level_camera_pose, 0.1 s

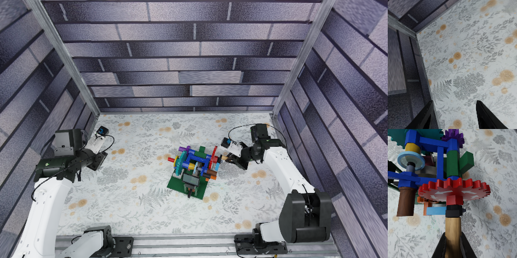R 157 729 422, -59 77 25, 34 -5 94, 17. L -377 631 394, -8 74 67, 86 40 -34, 56. Camera 903, 0 78 63, 100 0 0
R539682355441577525534495594017 L406658349492574567586540466056

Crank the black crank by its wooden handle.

R537686350439577521534501594000 L406658349492574566586539466055
